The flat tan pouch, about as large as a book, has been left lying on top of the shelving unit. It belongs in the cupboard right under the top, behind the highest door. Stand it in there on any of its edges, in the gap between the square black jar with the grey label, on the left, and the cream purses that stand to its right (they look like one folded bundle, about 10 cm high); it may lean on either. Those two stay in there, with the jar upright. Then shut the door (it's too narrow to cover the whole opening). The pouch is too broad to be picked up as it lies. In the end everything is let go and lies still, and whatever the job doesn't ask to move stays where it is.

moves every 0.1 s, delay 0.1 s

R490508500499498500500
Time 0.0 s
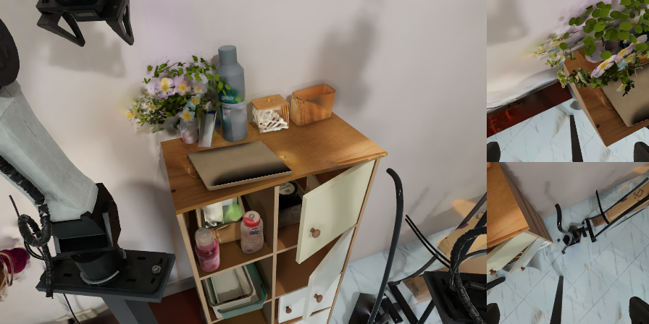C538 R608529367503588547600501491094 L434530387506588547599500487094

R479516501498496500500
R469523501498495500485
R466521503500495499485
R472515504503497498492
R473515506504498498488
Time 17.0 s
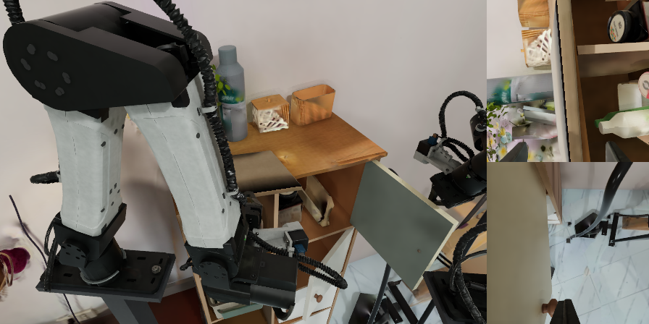C538 R599618363485592536594502535000 L498600349520520596494598481055

L499507530503491498500
L501507530503492498490
L505505528503493498490
L508501521502495497485
L511499516502496495490
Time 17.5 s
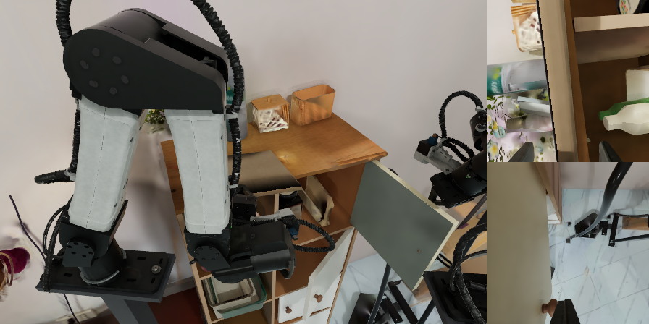C538 R599618363485592536594502535000 L494603360508517598493598484044

L509498510501498495483
L506499507501499496487
L505498505500499497482
L503497504500499498488
L502495503499499498488
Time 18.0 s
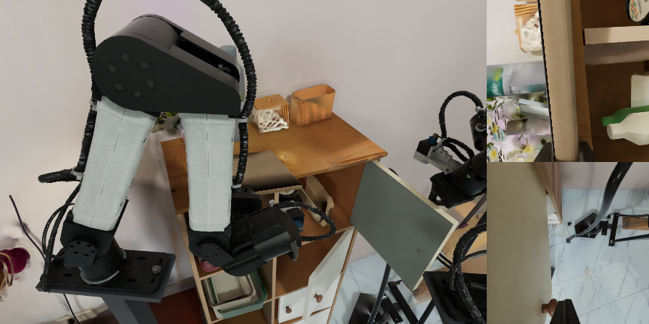C538 R599618363485592536594502535000 L496603363507514599495599486017

L502492503499499498491
L502485501498500498485
L503479499497502497487
L504473495496504498488
L505472491495507500488
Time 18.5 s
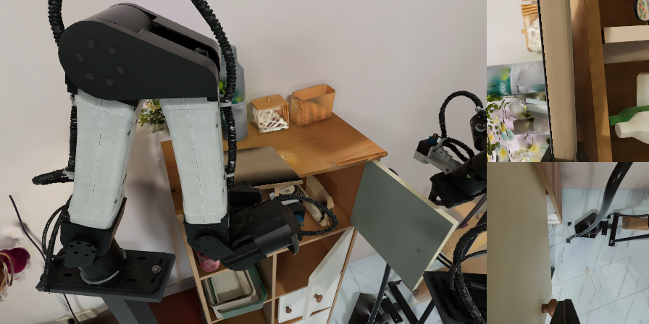C538 R599618363485592536594502535000 L496597363507515599496599486012

L511476484494511505489
L516480478494514510490
L523488473494517515490
L529491470494518518490
L535492468495519519490
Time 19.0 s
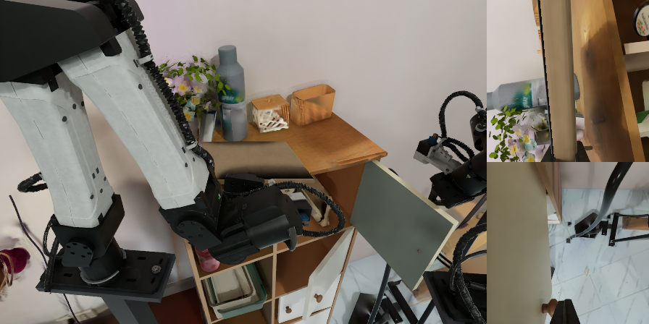C538 R599618363485592536594502535000 L501588356520520596486598483012

L536492467495520519490
L533494469495519519490
L530496471496519519490
L526501475496518520490
L523504478497518521490
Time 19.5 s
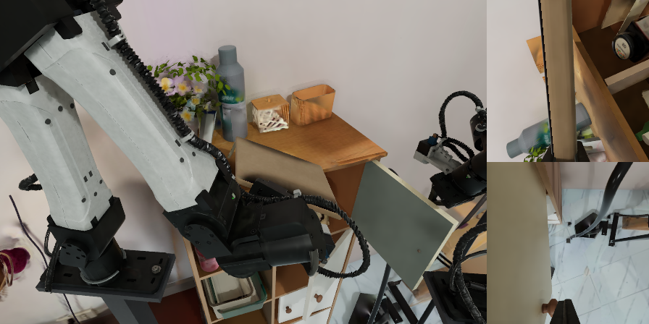C538 R599618363485592536594502535000 L512587344536530588458590487011

L520508482498517521490
L519510484498517521490
L519513485498517522490
L519515485498518523490
L519516484498518523490
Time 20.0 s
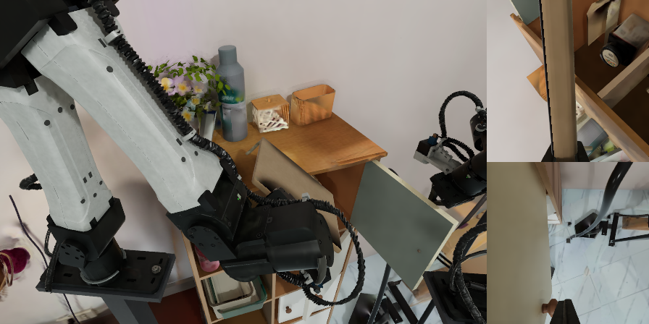C538 R599618363485592536594502535000 L516591339542541581432573497011

L518516485498518523490
L518517485498517522490
L518517485498517522490
L518522487498517523490
L518526490499517523490
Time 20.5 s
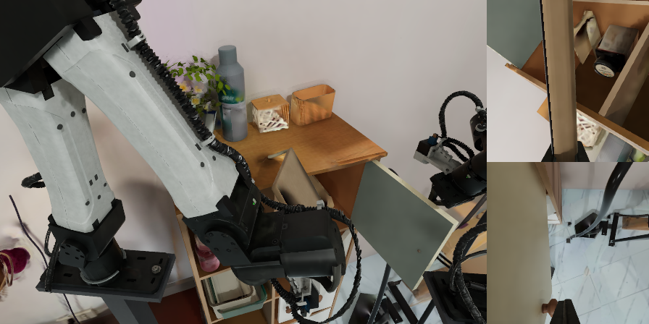C538 R599618363485592536594502535000 L520598334542553573414550513011

L518535494499516522490
L518540500500514521490
L518532501499511515490
L522530504498509512490
L526529507498507509490
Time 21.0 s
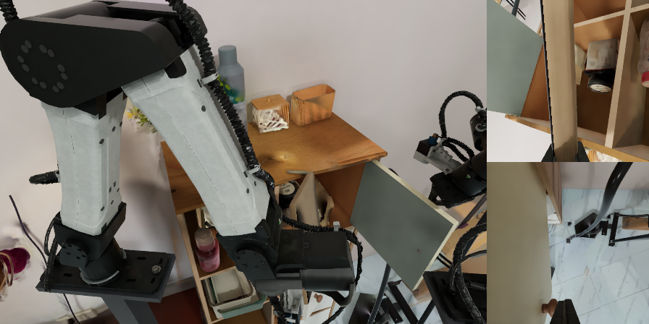C538 R599618363485592536594502535000 L522613334535563569406520529011

L526531509498505508490
L527530515498501508490
L528527520498497507490
L529522522498495505490
L527518527499491505490
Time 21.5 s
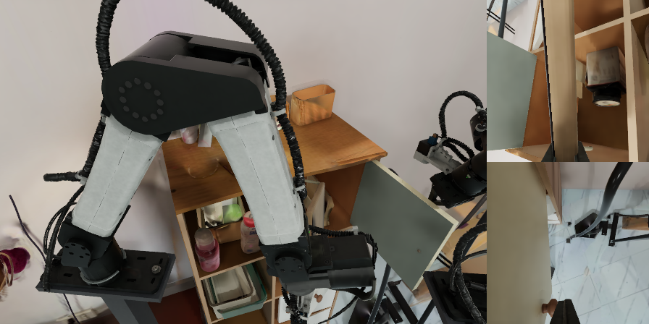C538 R599618363485592536594502535000 L530624340527566570405508530011

L522517530499488506490
L520515530500486506490
L519512533501482505490
L516510531502481505490
L511508527502482505490
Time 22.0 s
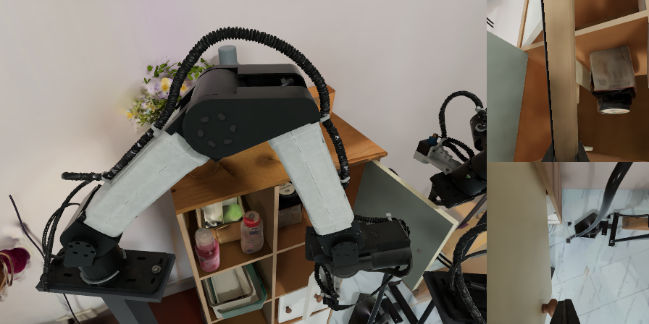C538 R599618363485592536594502535000 L542630352513566574401504514011

L505506523502482505490
L500504519502483506490
L499504517502485506490
L497503515502486505490
L492502512502489505490
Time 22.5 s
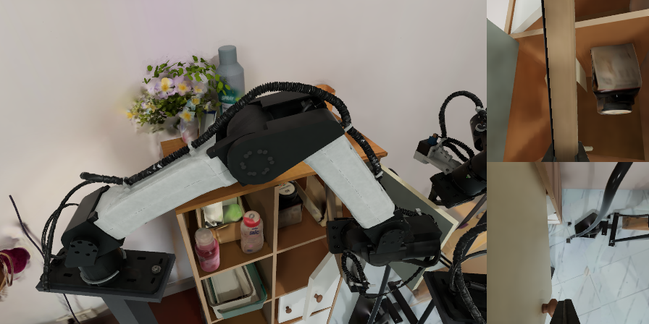C538 R599618363485592536594502535000 L550632359499564577400503496011

L492502510501491505490
L493502510501491505490
L497502510501491504490
L498501511501491503490
L495501511501491504490
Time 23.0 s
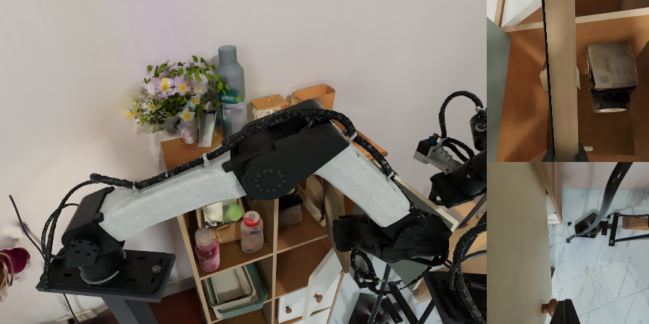C538 R599618363485592536594502535000 L552632361490563577401502486011

L492501510501493504490
L490501508501495504490
L489502506500496505490
L491502505500497504490
L493502505500497503490
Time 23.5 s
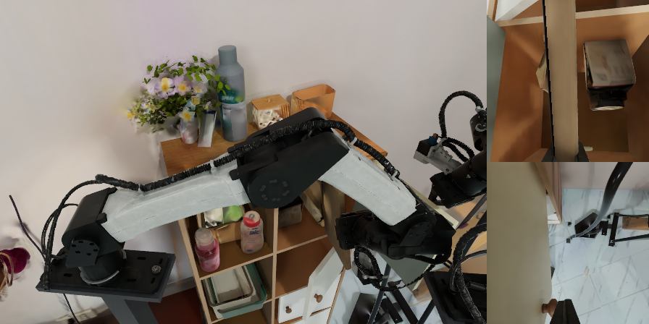C538 R599618363485592536594502535000 L552632363486562577402500482011

L493502505500497502490
L494502505
L496501504
L499500502
hold
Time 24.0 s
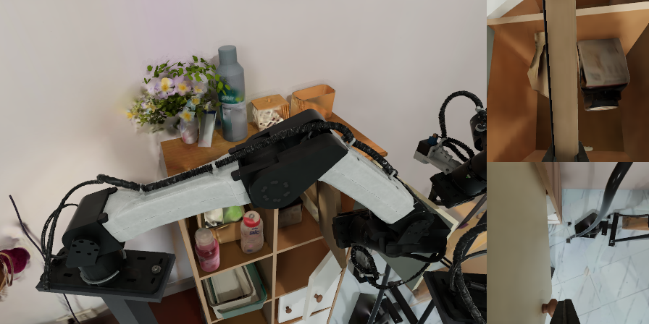C538 R599618363485592536594502535000 L550633364483562577402498480011

L502500499
hold
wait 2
L498502505501499501490
L495503512501497502490
L492504522502495503490
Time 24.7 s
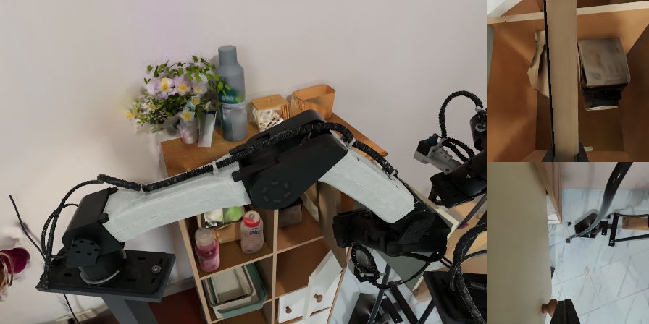C538 R599618363485592536594502535000 L550633364482562577402498479011

L488505531503493504490
L486505537505493504490
L486505538506493504490
L487505537507494504490
L489505535508496503490
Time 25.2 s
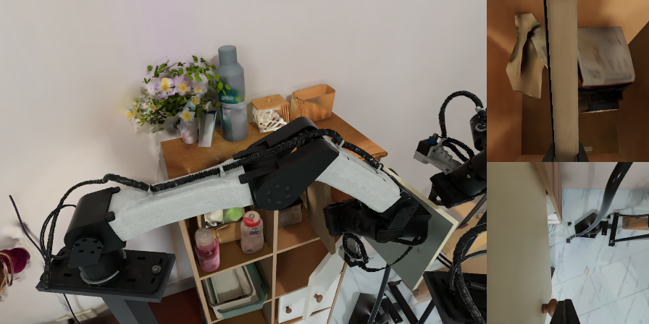C538 R599618363485592536594502535000 L547636377474557578405496470011

L489505534508497503490
L489505535508498503490
L492506536508499501490
L493506537508499501490
L494506534508499501490
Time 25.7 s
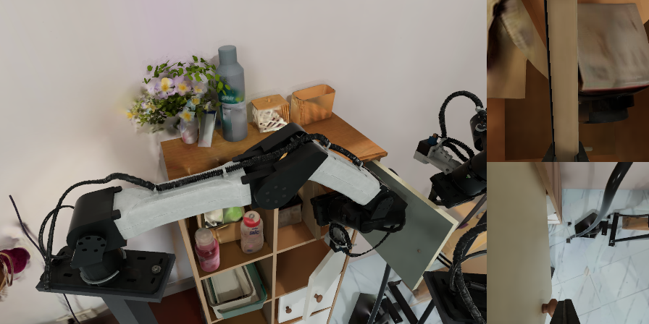C538 R599618363485592536594502535000 L541640390467549581407496465011

L494509530507500501490
L496509524505500500490
L497507520504500500490
L498507515503500499490
L499508512
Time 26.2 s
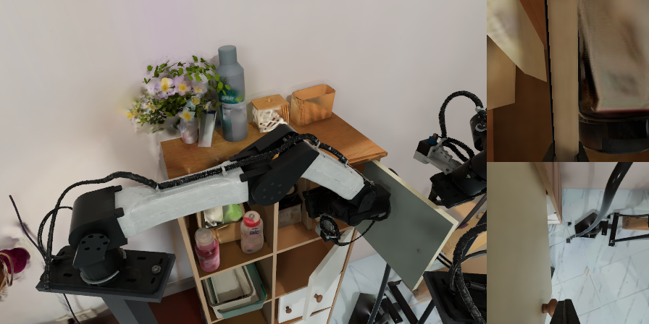C538 R599618363485592536594502535000 L538643400465544583407497462011

L501504508
L500504506
L500504504501500499515
L499504503501500500515
L499504503501500500512
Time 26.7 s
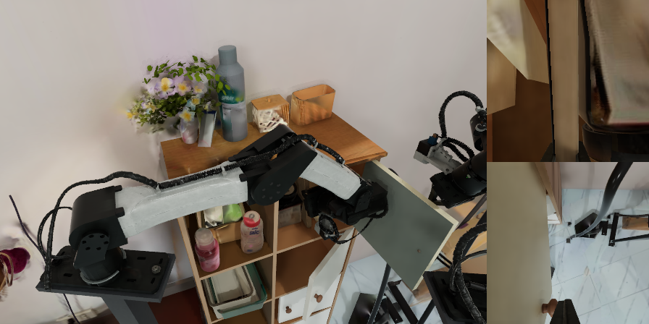C538 R599618363485592536594502535000 L538644402465543583407499462018

L499504502
L501503502
L501502502
L502499494499501499500
L505496487499502500500
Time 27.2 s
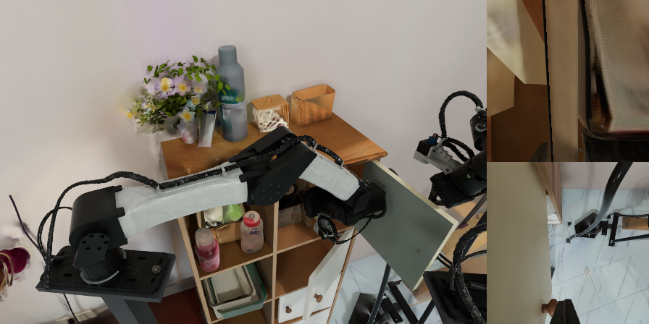C538 R599618363485592536594502535000 L538645403465542584407500462024

L507491477499503500500
L510484471499504499500
L513476460498506498500
L515468456498507496500
L517468470498505494500
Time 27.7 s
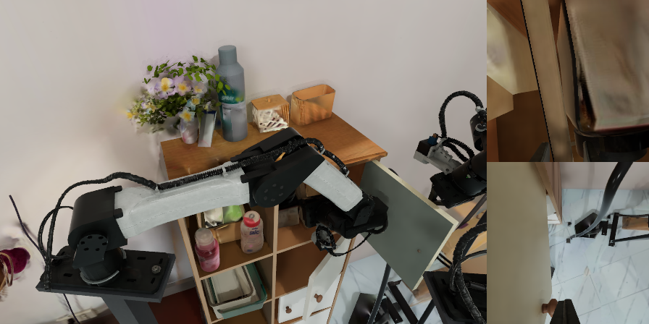C538 R599618363485592536594502535000 L536646394467541585406493467024

L517465472497505490500
L514466470496506489500
L507469469495506491500
L510464459493510489500
L512460448491513487500
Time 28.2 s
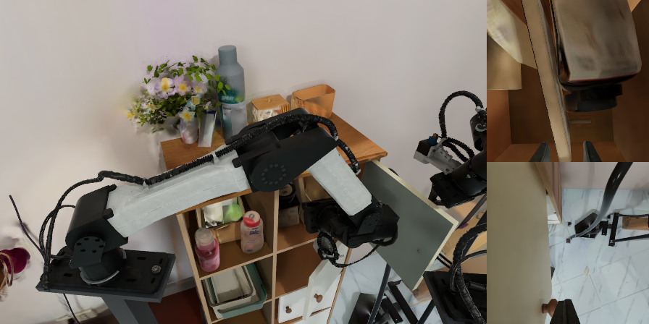C538 R599618363485592536594502535000 L536637382475544586403494475024

L507455442489516487500
L508453442488516486500
L499454449488515487500
L491455454489514489500
L479456460489514491500
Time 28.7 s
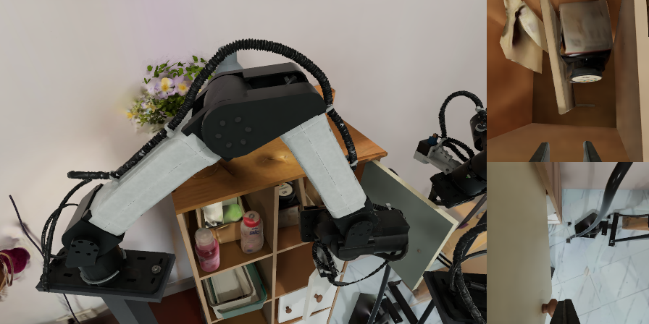C538 R599618363485592536594502535000 L532620361497554584400501496024

L473455464490514492500
L471456467490513493500
L473457468491513493500
L477464471491511494500
L477471474492510496500
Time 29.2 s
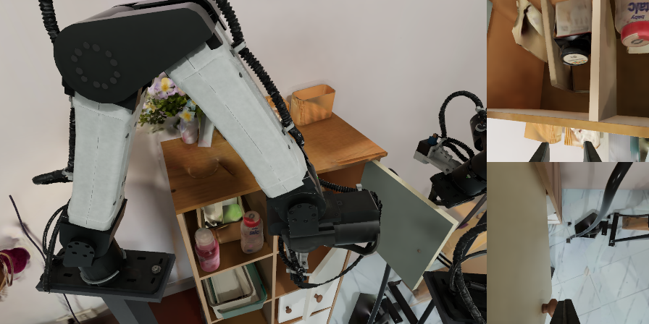C538 R599618363485592536594502535000 L520604350512560579401507509024

L485483482493507498500
L490494488494504500500
L495500492495503501500
L496501492496502501500
L496501493496502501500
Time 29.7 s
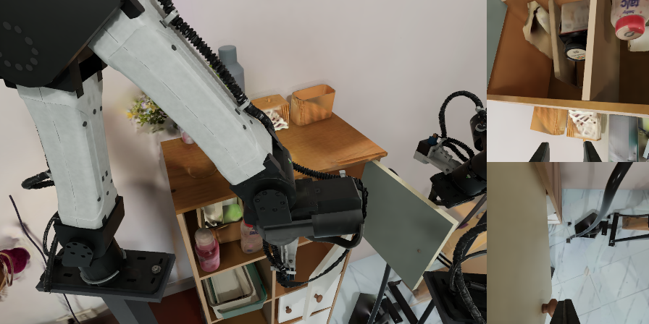C538 R599618363485592536594502535000 L516598347518562577402510515024

L496500493496502500500
L497500494497502500500
L498499496
L500498497
hold
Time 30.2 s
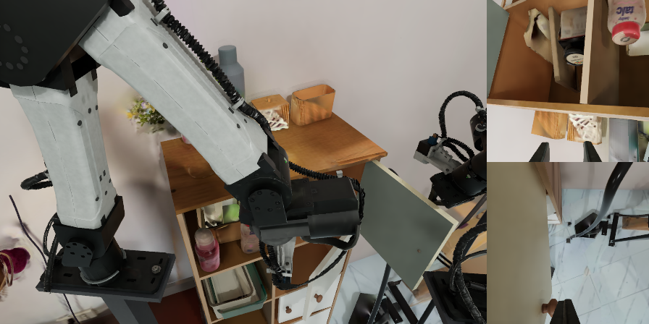C538 R599618363485592536594502535000 L515599345519564574402510516024

hold
hold
hold
R489501495
R478502490
R466502485
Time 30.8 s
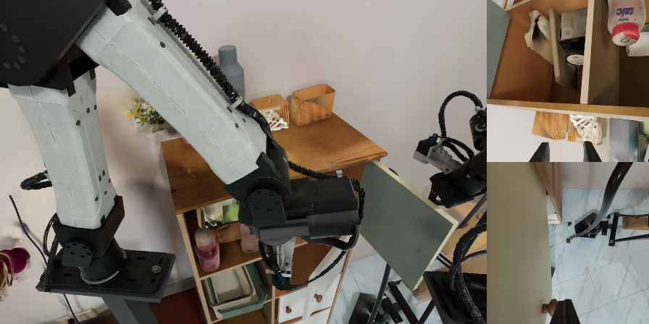C538 R597618362484592536593502536000 L515598345519565574402510516024

R460503481501502500500
R467503484501504501500
R467503486501506501500
R466503488501507501500
R464502489501506501500
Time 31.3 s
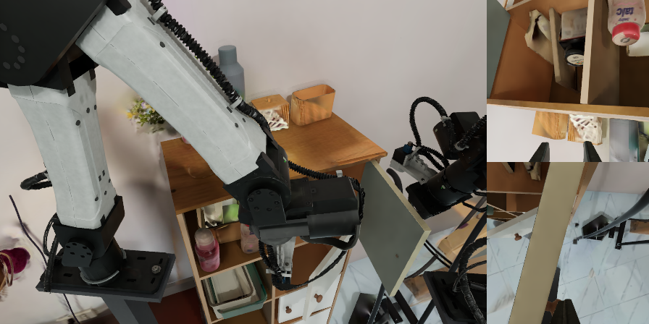C538 R582618357484592536592501539000 L515598345519565574402510516024

R464502492501507501500
R465501497502508501500
R465501501502508501500
R465501507502508501500
R464499515503509502500
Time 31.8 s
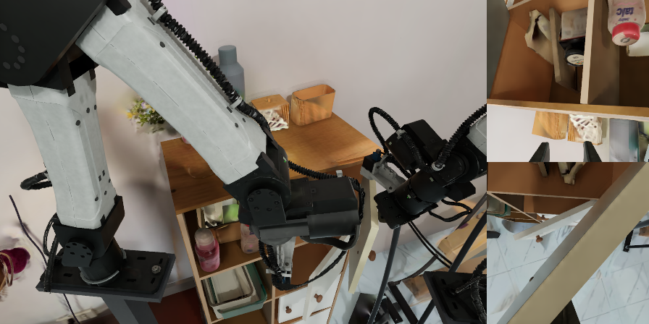C538 R566619353483592535591501541000 L515598345519565574402510516024

R463497520505508502500
R463497523505507502500
R463498526505507502500
R468499525504506502500
R469499528504505502500
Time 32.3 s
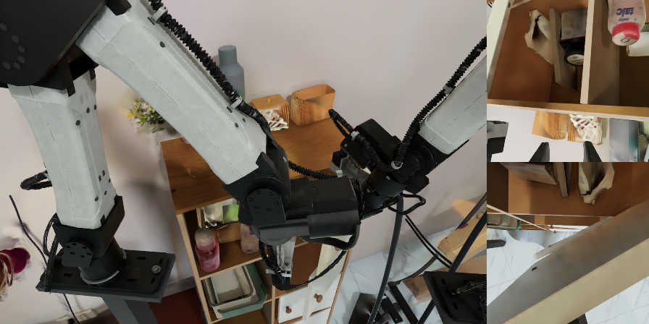C538 R551619359484591537592501538000 L515598345519565574402510516024

R470499529504504501500
R473500530503503500500
R477501528503503500500
R484502526502503499500
R487503524501502499500
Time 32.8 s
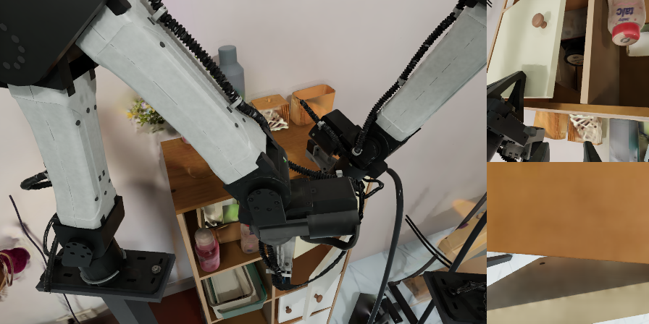C538 R538618371482590541593502536000 L515598345519565574402510516024

R490504521
R492504518
R496503511
R498500509
R502492503503501500500
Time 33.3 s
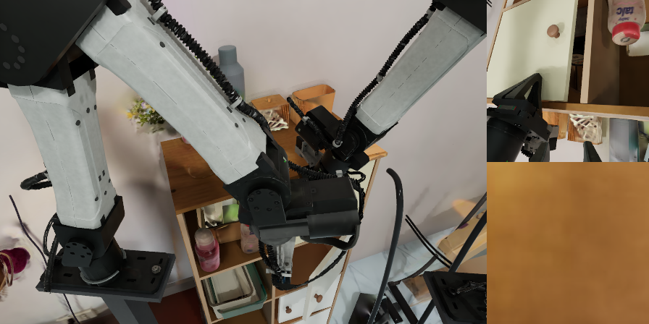C538 R534619376484591539593501536000 L515598345519564574402510516024

R506486497504502500500
R513479487504502500500
R520473478503502500500
R523475475
R522480475
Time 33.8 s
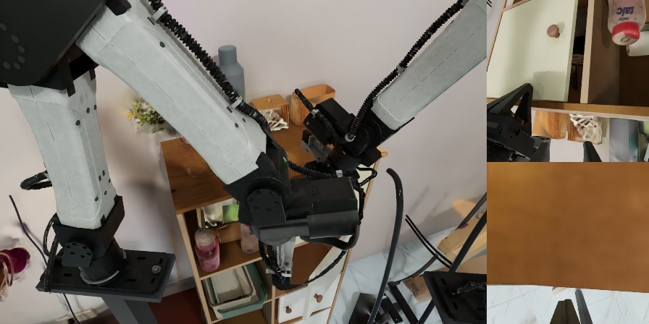C538 R538611372482589542593502536000 L515598345519564574402510516024

R516491482500502497500
R512499488499501497500
R508504493499501497500
R507505494499501497500
R506504495
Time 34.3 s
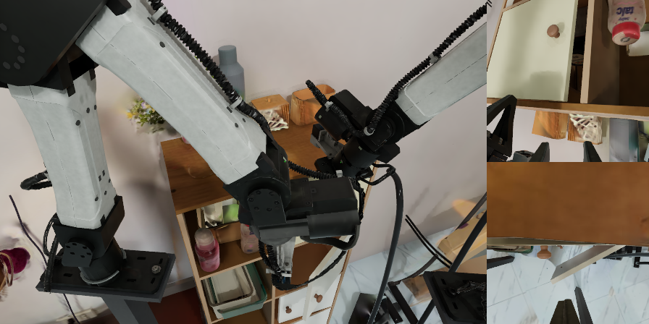C538 R540608369482589542593502536000 L515598345519564574402510516024

R506504496
R505503497
R503501498
hold
hold
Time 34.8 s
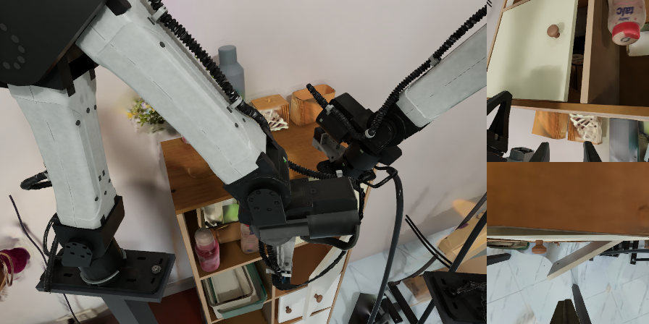C538 R542609367484590542594500535000 L515598345519564574402510516024

hold
hold
hold
hold
hold
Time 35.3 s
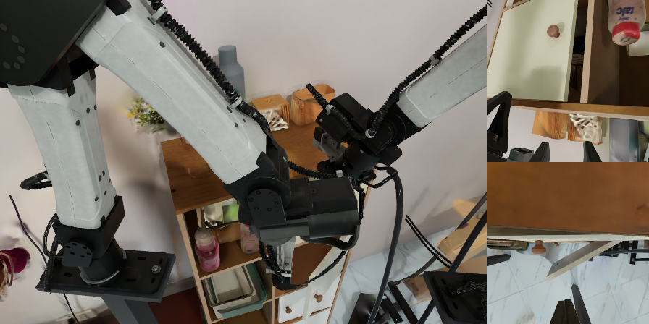C538 R542609368484589542594500535000 L515598345519564574402510516024

hold
hold
hold
hold
hold
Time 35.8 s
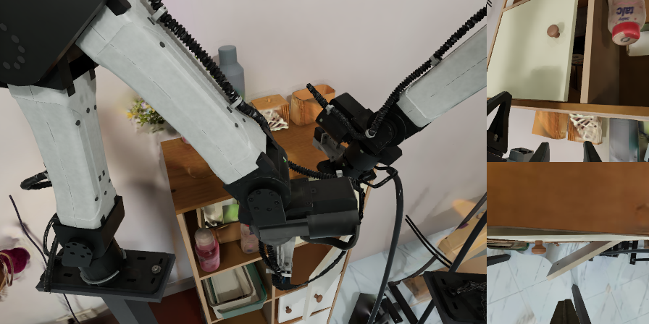C538 R542609368484589542594500535000 L515598345519564574402510516024

hold
hold
hold
hold
hold
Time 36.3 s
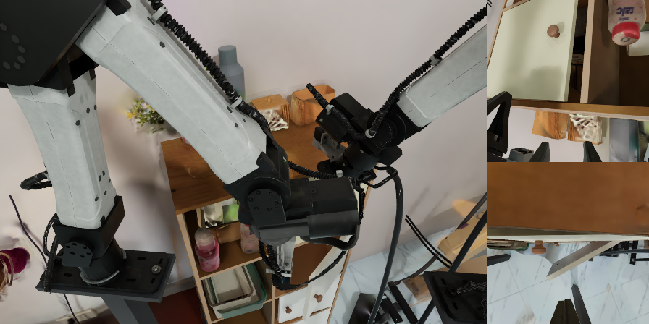C538 R542609368484589542594500535000 L515598345519564574402510516024

done
